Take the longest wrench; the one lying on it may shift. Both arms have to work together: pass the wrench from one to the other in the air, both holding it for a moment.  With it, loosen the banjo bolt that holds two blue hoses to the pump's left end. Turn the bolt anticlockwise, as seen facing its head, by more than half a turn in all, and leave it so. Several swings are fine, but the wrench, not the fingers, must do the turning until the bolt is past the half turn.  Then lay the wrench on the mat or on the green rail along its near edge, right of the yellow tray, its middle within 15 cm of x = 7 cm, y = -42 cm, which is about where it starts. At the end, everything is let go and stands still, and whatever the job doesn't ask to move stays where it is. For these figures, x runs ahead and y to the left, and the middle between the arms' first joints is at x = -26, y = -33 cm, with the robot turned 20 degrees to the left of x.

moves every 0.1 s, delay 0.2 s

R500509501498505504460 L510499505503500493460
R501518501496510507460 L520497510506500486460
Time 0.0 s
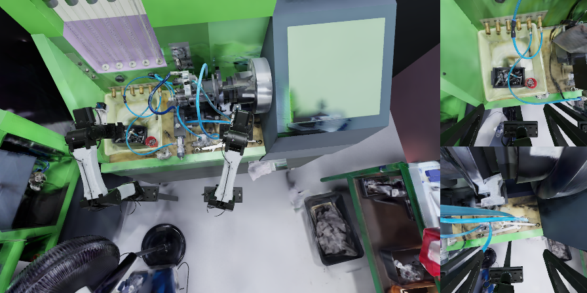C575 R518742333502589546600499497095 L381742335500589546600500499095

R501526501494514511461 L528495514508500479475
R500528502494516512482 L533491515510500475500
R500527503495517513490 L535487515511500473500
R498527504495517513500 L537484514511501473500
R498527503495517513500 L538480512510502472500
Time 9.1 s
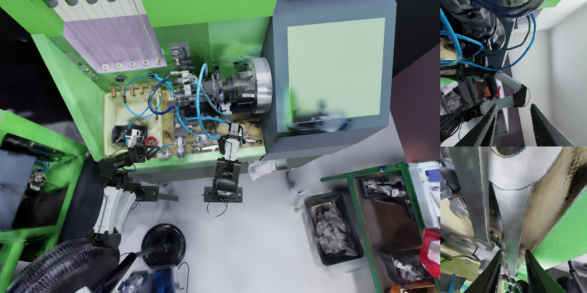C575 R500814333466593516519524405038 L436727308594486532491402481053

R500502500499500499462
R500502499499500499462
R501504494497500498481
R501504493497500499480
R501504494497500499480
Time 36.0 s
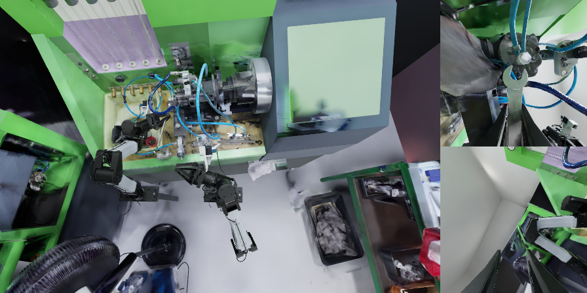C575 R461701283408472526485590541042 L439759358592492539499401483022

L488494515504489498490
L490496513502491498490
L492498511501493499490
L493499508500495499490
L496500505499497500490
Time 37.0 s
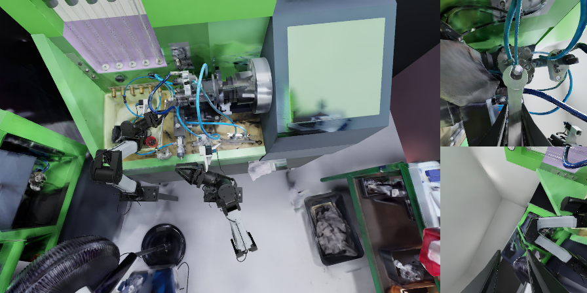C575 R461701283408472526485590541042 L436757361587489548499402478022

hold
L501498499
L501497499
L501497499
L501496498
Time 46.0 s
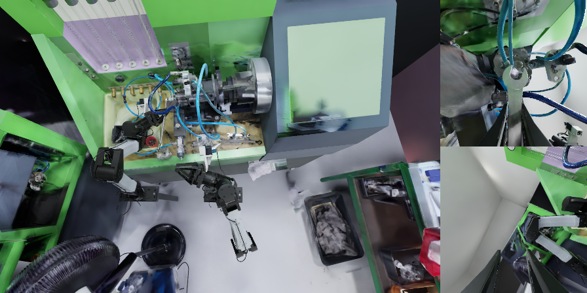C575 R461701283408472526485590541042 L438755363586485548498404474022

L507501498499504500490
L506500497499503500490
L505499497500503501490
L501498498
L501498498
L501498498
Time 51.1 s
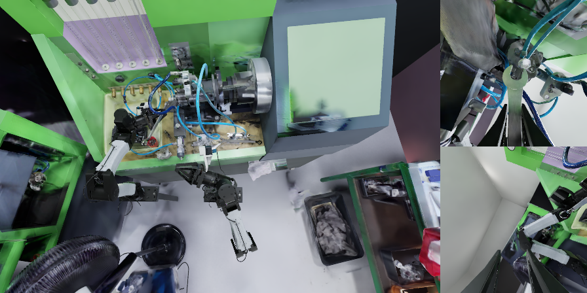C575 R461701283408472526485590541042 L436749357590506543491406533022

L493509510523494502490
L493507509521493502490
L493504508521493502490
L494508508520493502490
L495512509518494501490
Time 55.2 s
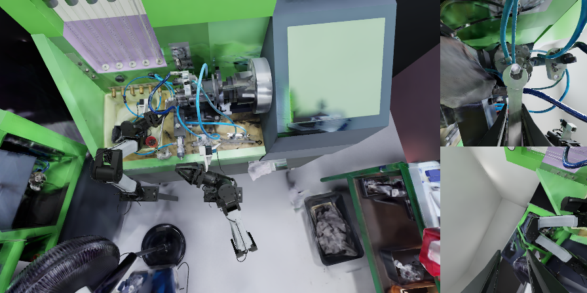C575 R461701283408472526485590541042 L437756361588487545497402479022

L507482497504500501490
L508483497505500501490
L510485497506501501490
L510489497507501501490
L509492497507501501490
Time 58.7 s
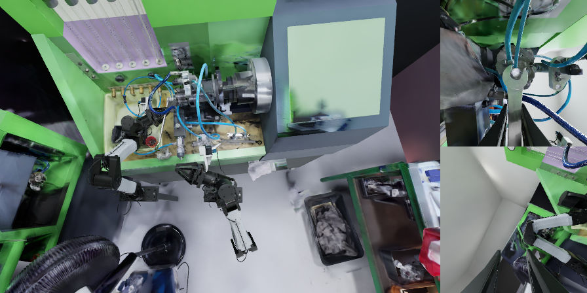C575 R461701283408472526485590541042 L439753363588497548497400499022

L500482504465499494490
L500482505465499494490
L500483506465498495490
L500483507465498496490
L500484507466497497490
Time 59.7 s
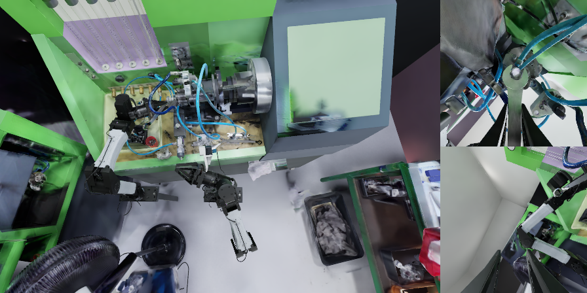C575 R461701283408472526485590541042 L439744366589525538491428568022

L498490511471500498490
L498491510473500498490
L498493510476501498490
L498494508481501498490
L498496505487500497490
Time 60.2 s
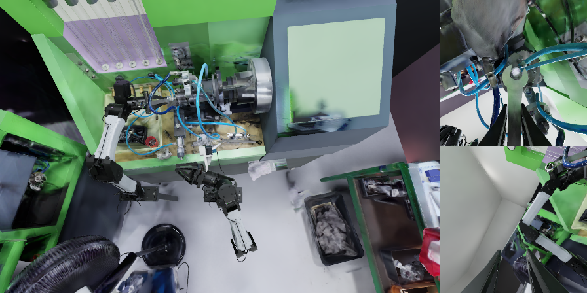C575 R461701283408472526485590541042 L439741370589537525492459591022

L498497503494500497490
L497497502497500497490
L497497502497500497490
L498497502497500497490
L498497502497500497490
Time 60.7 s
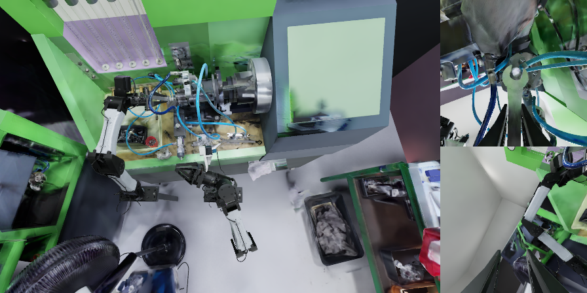C575 R461701283408472526485590541042 L439740370589539523492464593022

L498497502498500497490
L498497502498500497490
L497497498504500496490
L496498495511500495490
L493496491514500495490
L491494489513500496490
L487491487510500496490
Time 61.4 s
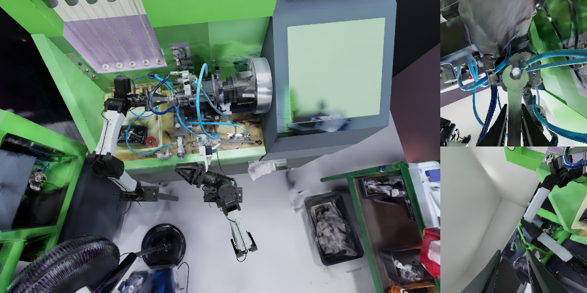C575 R461701283408472526485590541042 L439741369590535527491455589022

L483488482508500497490
L476481472510501498490
L470475463511502498490
L469472456515503499490
L473477450513506500490
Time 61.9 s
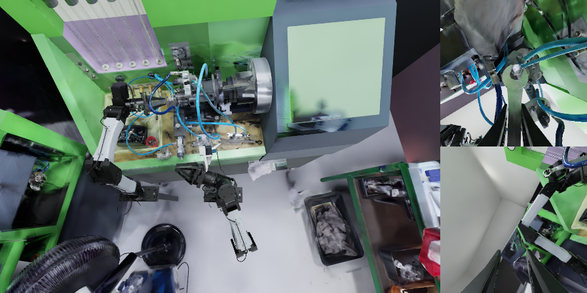C575 R461701283408472526485590541042 L433735364590529533491439579022

L478488452508506501490
L480494452506507501490
L481496450506507502490
L485498456503506501490
L499505455503509503490
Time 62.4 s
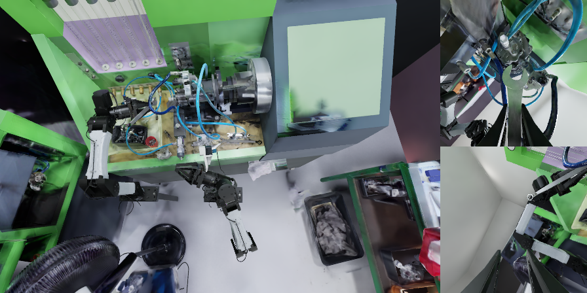C575 R461701283408472526485590541042 L426726353590526534498422563022

L512510454503511505490
L522518455502512507490
L528525455501512509490
L526531462499509510490
L522535466500507511490
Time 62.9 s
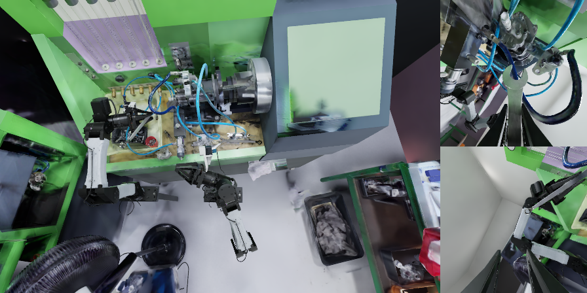C575 R461701283408472526485590541042 L432726339592528525514413548022

L520536469501507512490
L517533472503506511490
L516532471504506511490
L515533470506506512490
L513531472505505511490
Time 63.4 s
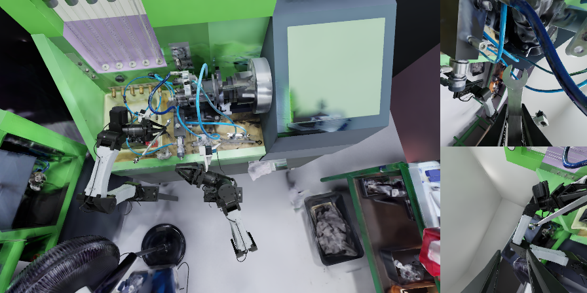C575 R461701283408472526485590541042 L444735327591538515531412536022

L511531472507505511490
L510533472508505511490
L508533474507505510490
L507533473509505510490
L506534473510505510490
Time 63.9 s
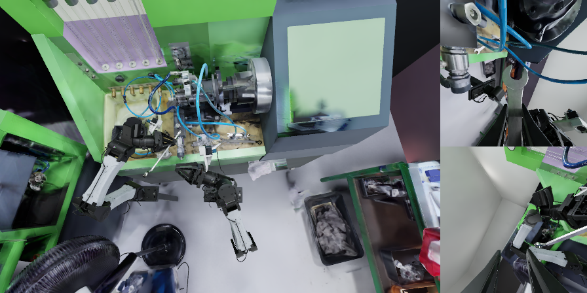C575 R461701283408472526485590541042 L454743315589545508544412517022

L504531475509504509490
L502531474511505508490
L502532475513505508490
L500531479511504507490
L500531477512504507490
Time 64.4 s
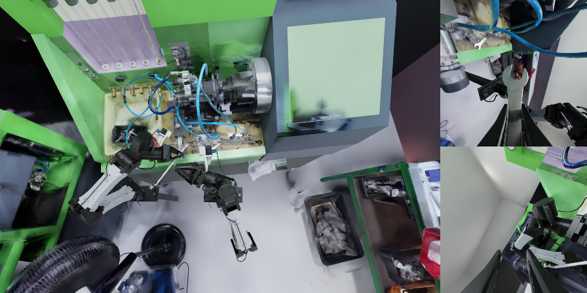C575 R461701283408472526485590541042 L460751302587550505550413495022

L499532477514504506490
L498529481512503506490
L497530479513504504490
L497530480516504503490
L495529484513503503490
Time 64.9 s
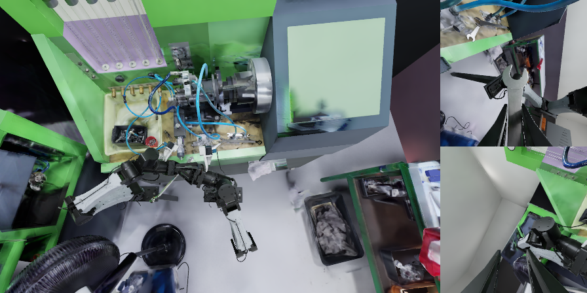C575 R461701283408472526485590541042 L463759289586551502550417474022

L500526486515504504490
L505523493517504505490
L517522501518507509490
L526521511518508513490
L533518522518508515490
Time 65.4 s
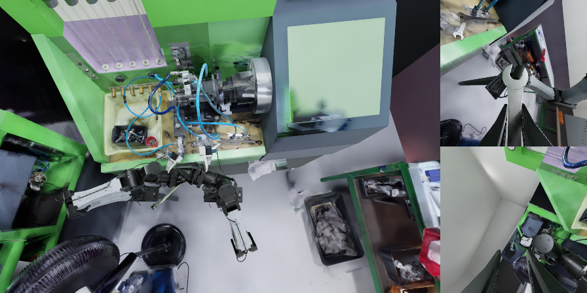C575 R461701283408472526485590541042 L466764278586551498543425451022

L537513524518509513490
L526508518515508509490
L525512516514509509490
L524519516513510511490
L524523517512509512490
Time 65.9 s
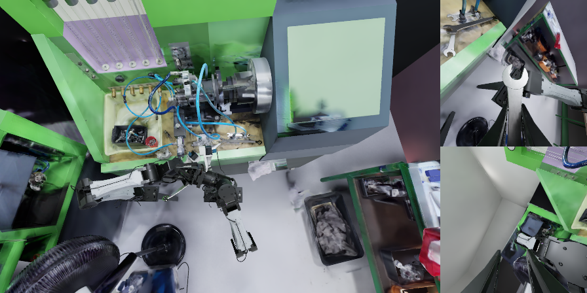C575 R461701283408472526485590541042 L482769284578563498546442433022

L523528516511510513490
L521531515511510513490
L522533515510511513490
L519538517510511513490
L517540518511510513490
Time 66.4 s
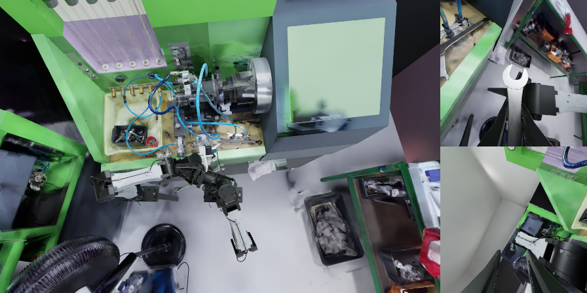C575 R461701283408472526485590541042 L497777289571570496539456419022

L514539518511510513490
L512536525514509511490
L511533531517508510490
L504528530515506508490
L505527534517506507490
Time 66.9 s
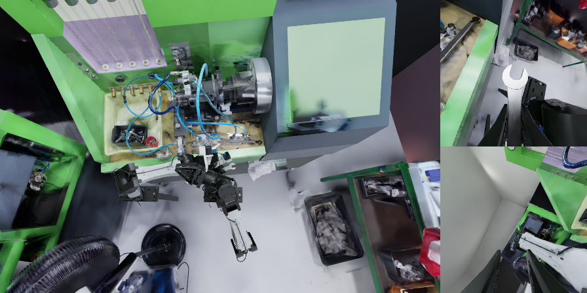C575 R461701283408472526485590541042 L508789295564577497529471409022

L506526540519505506490
L504523539517503506490
L504524541518503506490
L503524540518503506490
L504522540517503505490
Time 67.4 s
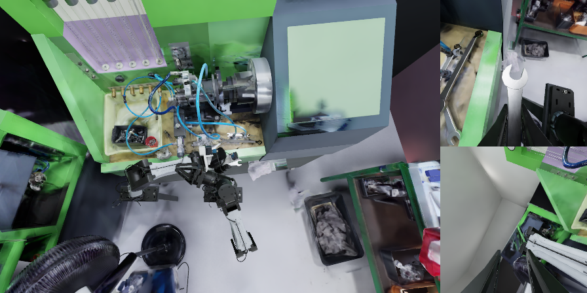C575 R461701283408472526485590541042 L516796304564577507519493402022

L498519532513501505490
L495517529511501506490
L495515527509500505490
L496516527509500505490
L494517526508499506490
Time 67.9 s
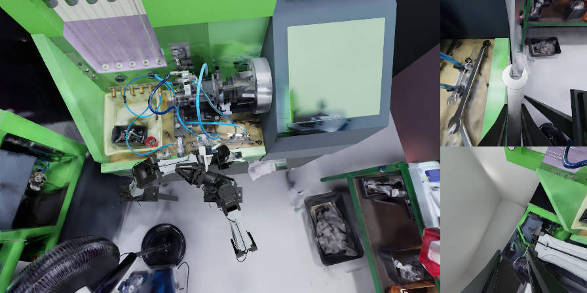C575 R461701283408472526485590541042 L521800311565575514513507401022

L491517524506498506490
L491515523506498506490
L491514522505498506490
L491514522505498506490
L491515522505497506490
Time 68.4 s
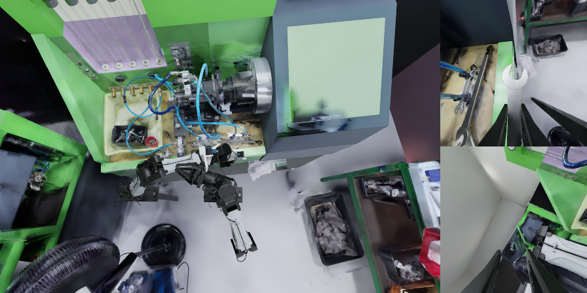C575 R461701283408472526485590541042 L523802315566573518510515402022

L488515519503497506490
L487514517502496506490
L486512516501496506490
L486512515500496506490
L486512515500496506490
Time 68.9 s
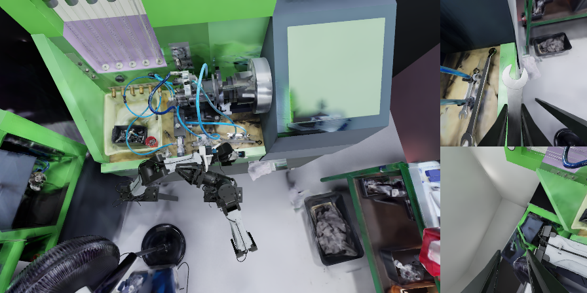C575 R461701283408472526485590541042 L524802316566573519509518402022

L485513515500496506490
L486513512500496506490
L489511506499497505490
L492509500499499504490
L495506496499500503490
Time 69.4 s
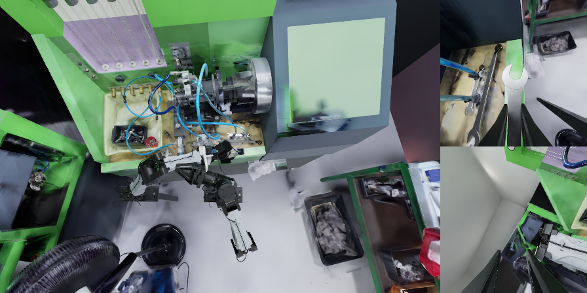C575 R461701283408472526485590541042 L522804321563574523512520403022

L497504497
L498503497
L499502497
L500501498
hold
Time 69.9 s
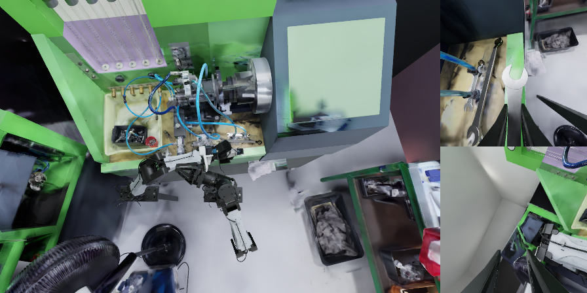C575 R461701283408472526485590541042 L521805321562576522512519403022

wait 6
L498507501
L497513503499500499490
L497517504
L500516505500501496490
L503508507500501495490
L505503507501501494490
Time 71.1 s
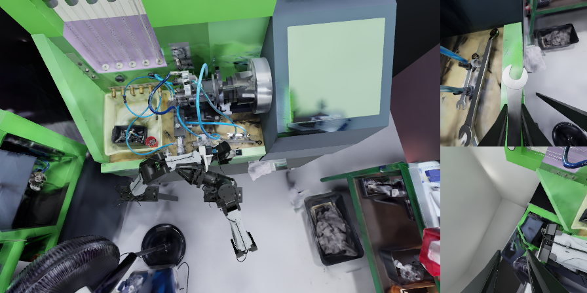C575 R461701283408472526485590541042 L518811320559578522511518402022

L508500506501501494490
L506503503500501495490
L505506502500501496490
L503509502
L502511502
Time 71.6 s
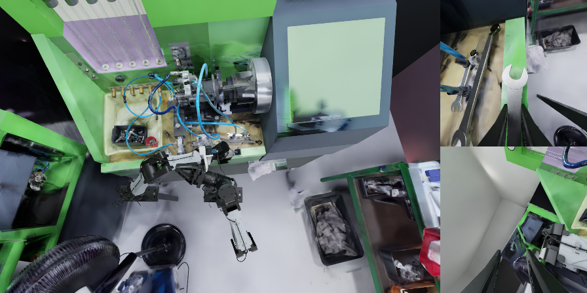C575 R461701283408472526485590541042 L519813322562575523513519403022

L501511501
L498511500
L497511499
L496511499498501502490
L496511499498501502490
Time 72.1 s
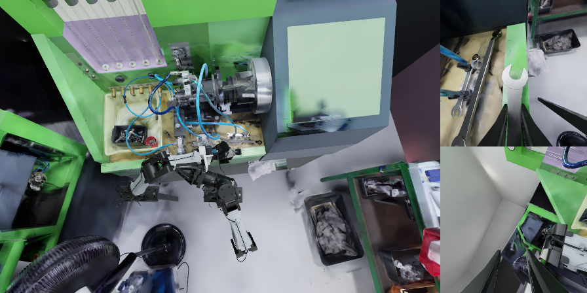C575 R461701283408472526485590541042 L520813322564573523513520403022

L496511499498501502490
L496511499498501502490
L496511499498501503490
L496511499498501503515
L496511498499501503515
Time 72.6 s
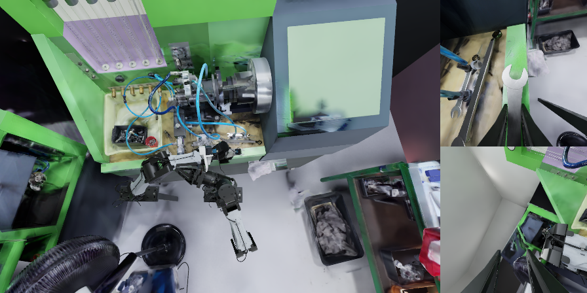C575 R461701283408472526485590541042 L520813322565572523513519403022

L496510498499500503514
L495512495498501504500
L494512495498500504500
L494512495498500504500
L494512495498500504500
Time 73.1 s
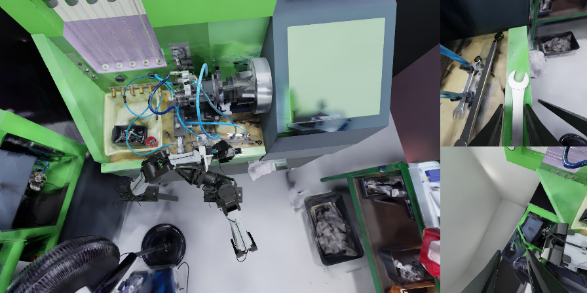C575 R461701283408472526485590541042 L521813323566571523513519403036

L494512495498500504500
L494502495498500504500
L494492495498500505500
L494475494498500505500
L494457493498500504500
L496441484
L501423478
L508426482503500495500
L510437489503499493500
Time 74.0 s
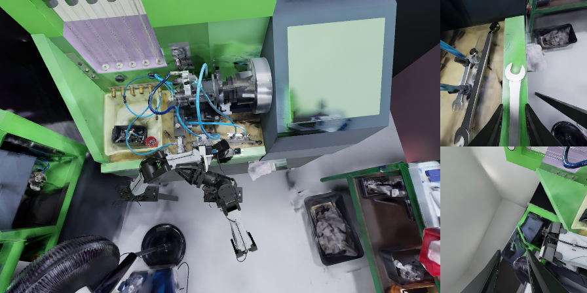C575 R461701283408472526485590541042 L517809320559579518510516402036

L506456499503498493500
L503468503502497495500
L504467505503496494500
L505466505503497493500
L506466505503497492500
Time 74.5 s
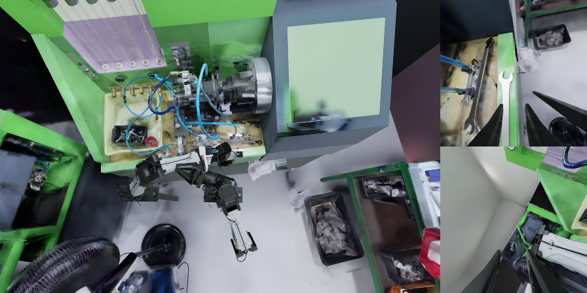C575 R461701283408472526485590541042 L518802315559579518508516402036

L507469504503498493500
L506480503502499495500
L504494501
L501504499
L500506499
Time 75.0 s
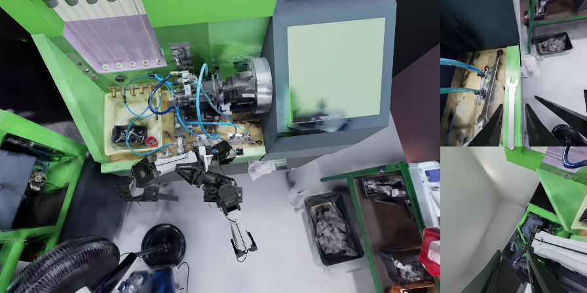C575 R461701283408472526485590541042 L520792317564574521512518402036

L500506499
L500506500
L500506500
L500506500
L500506499
L499506499
L499506499
L499506500
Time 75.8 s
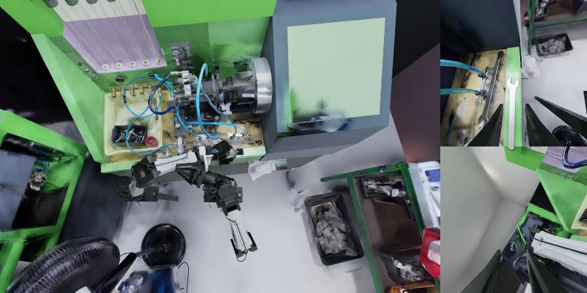C575 R461701283408472526485590541042 L520792317564574522512518402036

L499506499
L499506499
L499506499
L499504499
hold
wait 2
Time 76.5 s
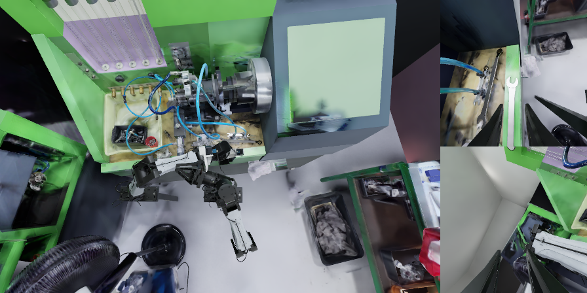C575 R461701283408472526485590541042 L520793317563575521512518402036

hold
hold
hold
hold
hold
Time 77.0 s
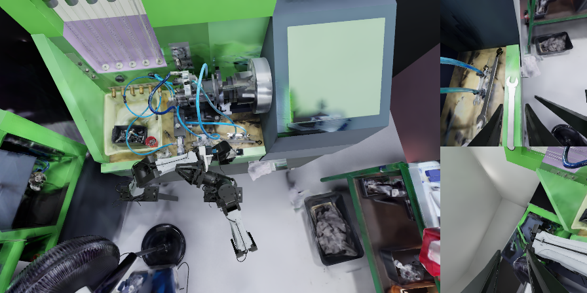C575 R461701283408472526485590541042 L520793317563574521512518402036

hold
hold
hold
hold
hold
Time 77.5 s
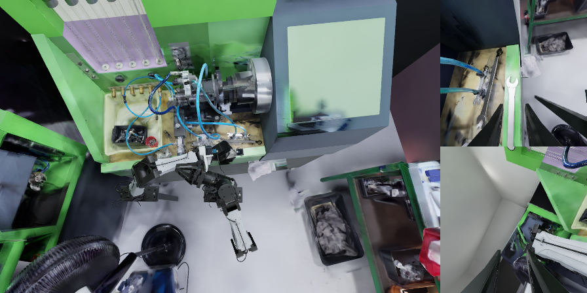C575 R461701283408472526485590541042 L520793317563574521512518402036

hold
hold
hold
hold
hold
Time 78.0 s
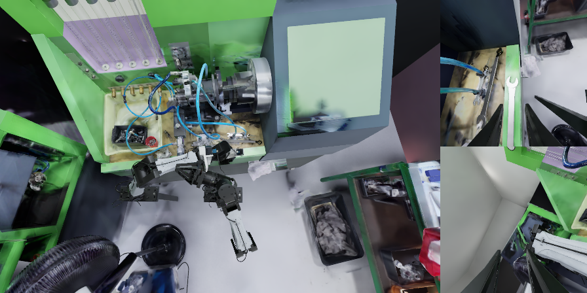C575 R461701283408472526485590541042 L520793317563574521512518402036

done
